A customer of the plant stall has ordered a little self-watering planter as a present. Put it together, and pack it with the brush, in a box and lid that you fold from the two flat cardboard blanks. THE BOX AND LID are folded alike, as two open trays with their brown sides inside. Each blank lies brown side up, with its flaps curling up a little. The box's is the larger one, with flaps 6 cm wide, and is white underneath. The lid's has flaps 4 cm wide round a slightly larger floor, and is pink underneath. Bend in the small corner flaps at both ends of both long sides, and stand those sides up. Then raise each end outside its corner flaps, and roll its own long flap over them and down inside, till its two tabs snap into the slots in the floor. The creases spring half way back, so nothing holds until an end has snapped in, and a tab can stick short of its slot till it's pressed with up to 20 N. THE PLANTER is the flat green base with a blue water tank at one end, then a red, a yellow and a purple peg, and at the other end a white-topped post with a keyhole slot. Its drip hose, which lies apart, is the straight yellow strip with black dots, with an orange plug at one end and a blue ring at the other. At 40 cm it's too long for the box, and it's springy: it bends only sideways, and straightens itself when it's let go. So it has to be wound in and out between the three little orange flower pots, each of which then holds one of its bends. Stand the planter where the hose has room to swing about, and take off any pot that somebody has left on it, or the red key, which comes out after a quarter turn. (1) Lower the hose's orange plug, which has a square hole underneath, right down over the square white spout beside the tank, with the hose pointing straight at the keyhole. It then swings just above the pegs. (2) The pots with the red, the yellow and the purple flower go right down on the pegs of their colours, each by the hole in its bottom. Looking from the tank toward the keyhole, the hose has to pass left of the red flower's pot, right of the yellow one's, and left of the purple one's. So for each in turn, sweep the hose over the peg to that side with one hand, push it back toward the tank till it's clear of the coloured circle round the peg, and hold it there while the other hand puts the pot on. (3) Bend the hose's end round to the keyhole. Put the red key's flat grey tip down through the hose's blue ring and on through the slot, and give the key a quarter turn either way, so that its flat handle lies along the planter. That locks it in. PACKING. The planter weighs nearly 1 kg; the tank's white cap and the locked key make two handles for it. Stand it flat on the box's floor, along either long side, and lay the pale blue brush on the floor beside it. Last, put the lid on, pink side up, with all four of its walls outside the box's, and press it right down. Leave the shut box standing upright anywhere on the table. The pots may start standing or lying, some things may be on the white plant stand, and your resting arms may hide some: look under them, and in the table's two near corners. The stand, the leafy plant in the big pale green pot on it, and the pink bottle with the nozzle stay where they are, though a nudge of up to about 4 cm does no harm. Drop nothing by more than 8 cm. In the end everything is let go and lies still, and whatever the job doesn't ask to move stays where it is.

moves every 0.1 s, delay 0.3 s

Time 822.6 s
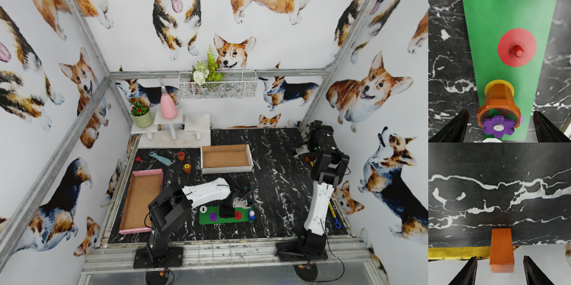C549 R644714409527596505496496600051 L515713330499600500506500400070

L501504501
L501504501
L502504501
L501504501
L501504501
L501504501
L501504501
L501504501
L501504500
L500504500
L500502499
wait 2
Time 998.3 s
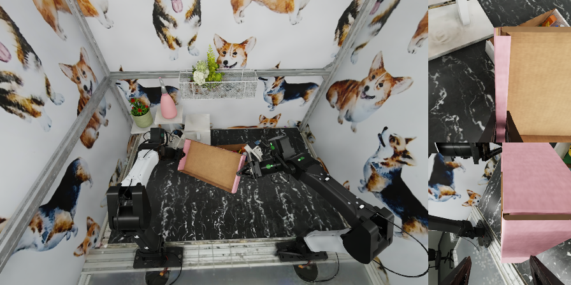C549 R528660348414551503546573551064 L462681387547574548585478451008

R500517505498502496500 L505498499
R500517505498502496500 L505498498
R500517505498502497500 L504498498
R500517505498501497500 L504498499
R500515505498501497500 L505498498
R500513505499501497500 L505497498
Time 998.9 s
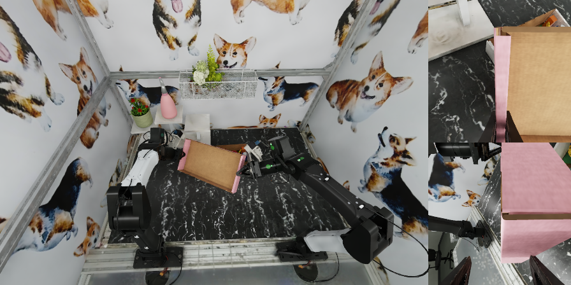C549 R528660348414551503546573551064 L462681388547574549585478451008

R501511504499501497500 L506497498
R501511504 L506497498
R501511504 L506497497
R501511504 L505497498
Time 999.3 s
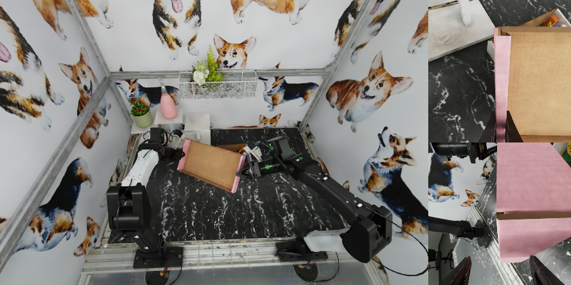C549 R528661348415552503546573550064 L462681388546574549585479452008

R501511504 L505498498
R501511504 L506497497
R501510503 L506497497
R501507502 L507497497500502497492
R501504501 L507497497500502497492
R500503500 L508497497500503497492
R500502500 L508497496499503497492
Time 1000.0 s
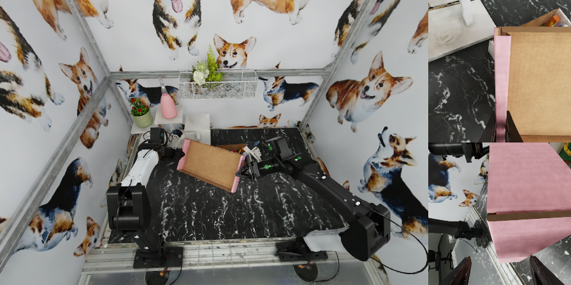C549 R528663349416554503548573549064 L461681388545574549585480452008

R500502500 L508497496499503497492
R501505500501500500500 L508497496499503497492
R501507500502500501500 L508497496499503497492
R501506501 L508497496499502497492
L506497497
R500495501503500501500 L501498499
R501496501
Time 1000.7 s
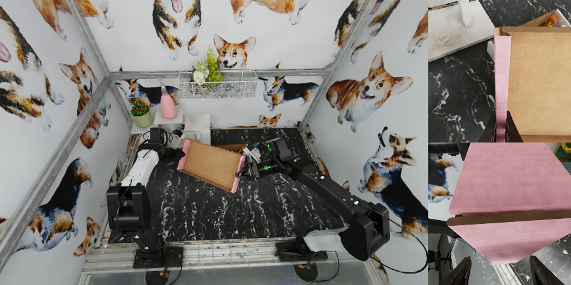C549 R528666349416554503549573548064 L462681388547573549584478451008

R501496500
R501496500
R501496500
R501496500
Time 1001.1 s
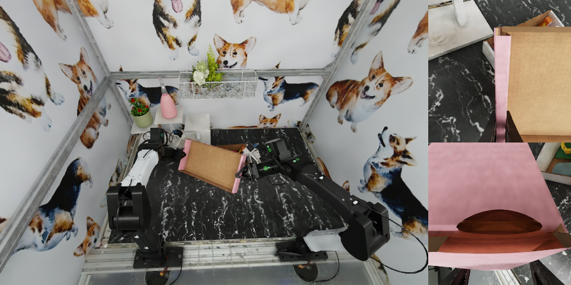C549 R528666349416554504549573548064 L463681387549573548583476450008

R501496500
R501496499
R501497499 L498501501
R501497500 L498501501
R501497500 L499501501
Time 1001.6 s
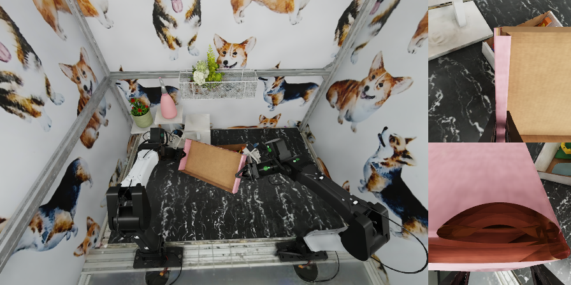C549 R528666349416554504549572549064 L463680387550572548583476450008

R501496499
R501497499
R501497499
R501497500
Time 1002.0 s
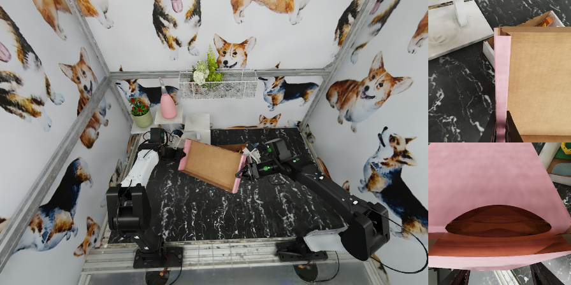C549 R528666349416554504549572549064 L463680387549573548584476451008

R501496500
R501496500
R501496499
R501497500
R501497499
R501497499
R501496499
R501496500
R501495500
R501493501
R502492501
R502490502500499501500
R502490502
R501492500
R501496499
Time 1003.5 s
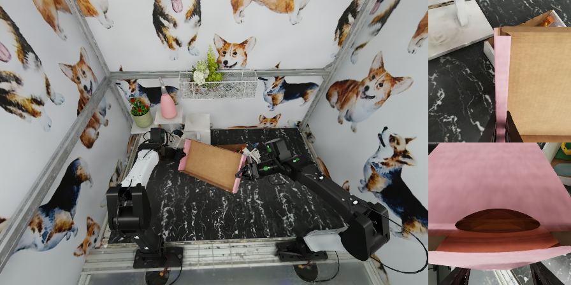C549 R528666349416554504548572550064 L463681387548573548584477451008

R501498499
R501498499
R500497499
R500497499
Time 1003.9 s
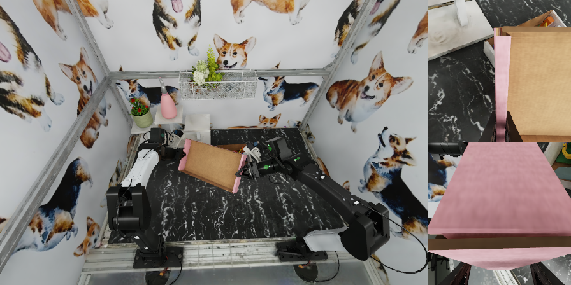C549 R528664350416554504548571551064 L463681387548573548584477451008

R501497499
R501497499
R500497499
R500497499
R500497499
R500497499
R500497499
R501497500
R501497500
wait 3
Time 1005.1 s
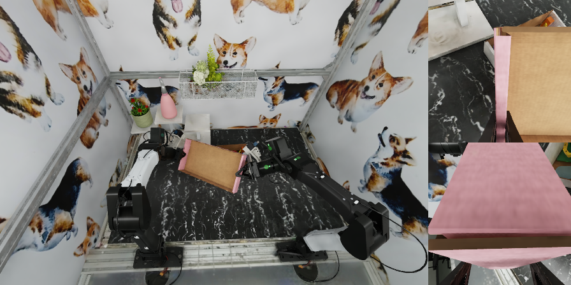C549 R528664349416554503548572550064 L463681387548573548584477451008

hold
R500500500500500500469
R500500500500500500469
R500500500500500500483
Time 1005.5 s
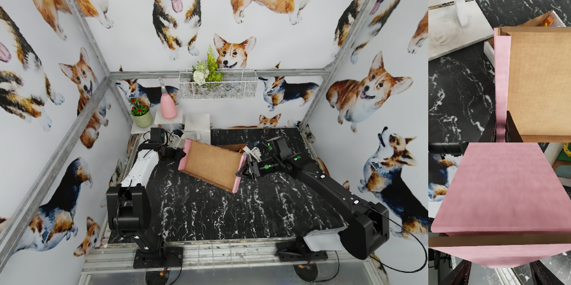C549 R528664349415553503547573550064 L463681387548573548584477451008

R499500500500500500493
R499500500500500500493
R499500500500500500493
hold
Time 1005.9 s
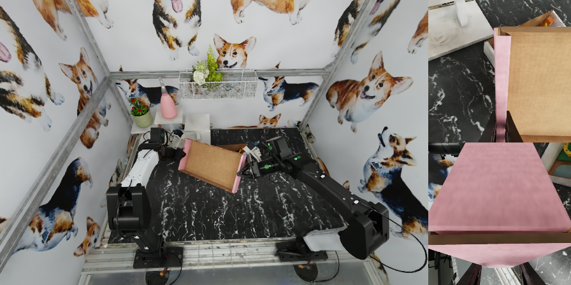C549 R528664349415553502547573550041 L463681387548573548584477451008

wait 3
L500500500500501500522
L500500500500501500522
L500500500500500500517
hold
hold
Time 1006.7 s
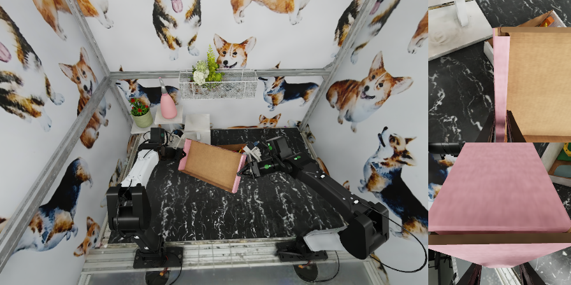C549 R528664349416554502547573550041 L463681387548573548584477451020

hold
L497496498
L495493495
L489482488
L483473481
L480473477504506499500
L482477476508512498500
L491495477514522496500
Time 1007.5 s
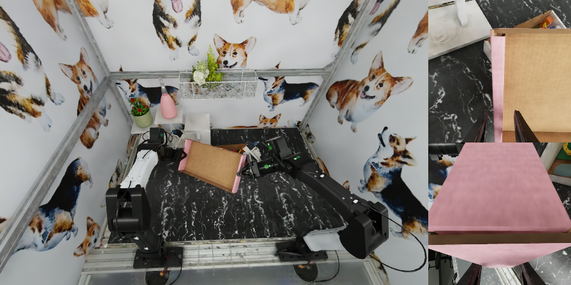C549 R528664349416554502548573549041 L462679385548573548584477452029

L497512478517529495500
R506500509507496499490 L503525481521535493500
R511502519512491499490 L505524488525537492500
R517505529518486498504 L506525496526535492500
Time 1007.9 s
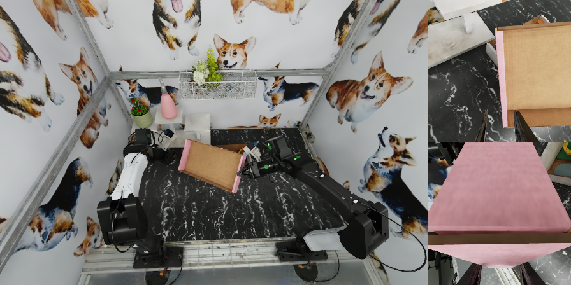C549 R528664349416554502548573549041 L455673379553568551579481442029

R519512531520481497500 L507528499523532493500
R520515527521477497490 L508531506517522494500
R520513524522474497490 L507533513511514495500
R520511523522473498504 L506533520507507496500
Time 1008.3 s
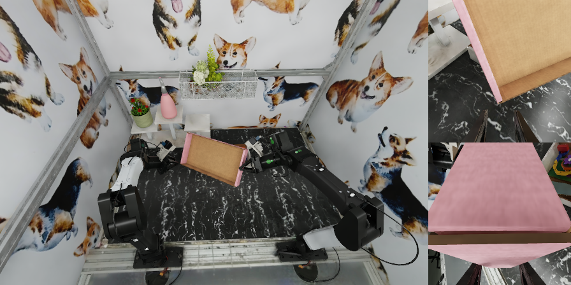C549 R532663358416554506546565560041 L455682376571556543557490418029

R519511521522473498500 L507535523504505497500
R519513520521473498490 L507537525502503497500
R519513519520474498490 L507538526501502497500
R517513519521476499504 L504525519
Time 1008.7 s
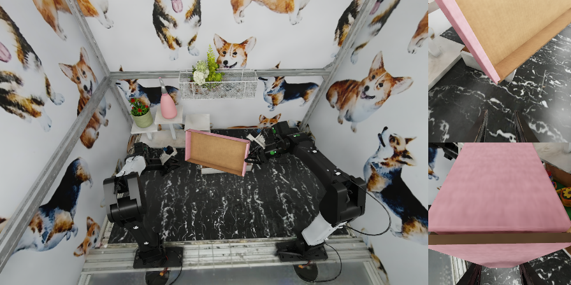C549 R538666372418558503535545582041 L455692381578550539545499411029

R515512517521477499500 L502512513
R511511515525481499490 L501500508
R508511516528485498490 L501499505
R506511518531488498504 L502500503
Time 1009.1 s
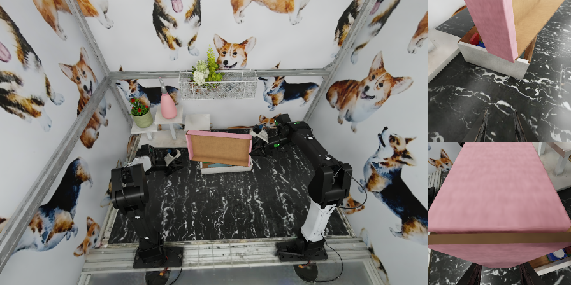C549 R545668384420560502517520596041 L457703387579549538543500410029

R506512522533490498500 L502501502498501497500
R507508525536492498490 L502501501498501497500
R507503526539492498490 L502501501498501497500
R505502526540492499504 L502502500498501497500
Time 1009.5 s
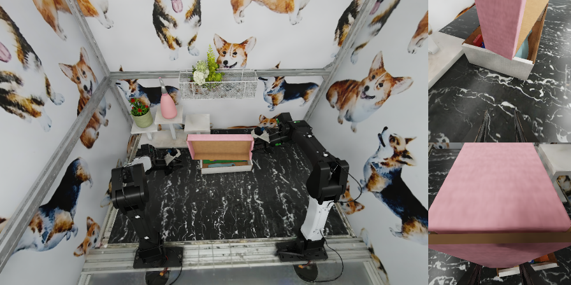C549 R547672391420560508503491600041 L456703388578548539544502410029

R504504526541492499500 L502501500498501497500
R503508525541493500490 L502502500497501497500
R502510523541493501490 L502502500497501497500
R501508522542493502504 L503501500497501497500
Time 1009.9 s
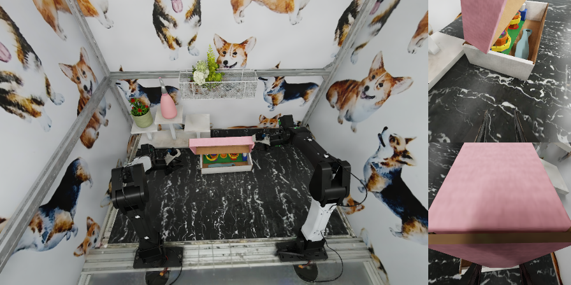C549 R549675399420555523496456590041 L456702388578548539544502410029

R499506521544492502500 L503502500497501497500
R498505520545491503490 L502502500497501497500
R498508520544491503490 L502502500497501497500
R498515519542491503504 L502502500497501497500
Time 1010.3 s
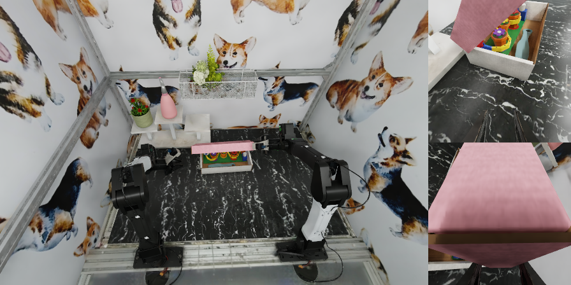C549 R550682406419544538492427568041 L456702388578548539544502410029

R499521517541492502500 L502502500497501497500
R499514509530494501500 L502502500497501497500
R499505503519495501490 L502503499497501497500
R499497498511497501490 L502503498498501498500
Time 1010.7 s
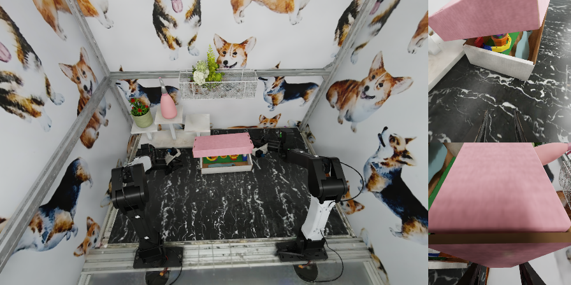C549 R550685413415524547491405531041 L456702388578548539544502410029

R499500496505498501504 L502502497
R500506496 L501501498
R501511496498499500490 L501501498
R501512496497499500490 L501501498
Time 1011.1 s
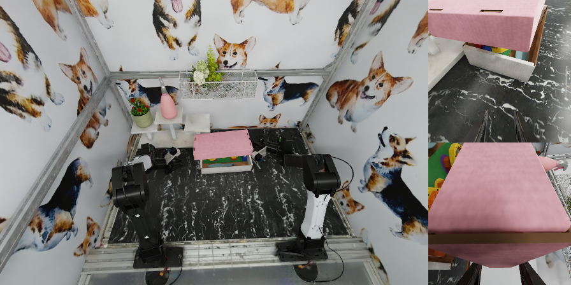C549 R550685415413512547491401510041 L457702389579547538543501410029

R501513496496499500504 L501501498
R501513496496500500500 L501501498
R501513496496500500500 L501501499
R501513497496500500490 L501501499
